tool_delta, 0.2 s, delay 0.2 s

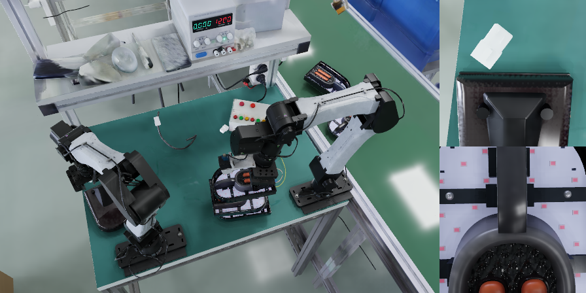R 96 860 516, -20 98 -2, -13 0 99, 67. L -363 928 548, -10 98 16, 85 0 52, 78. Camera 1031, 0 81 59, 100 0 0

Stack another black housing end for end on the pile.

R496497521496498500459 L500500500500500500501
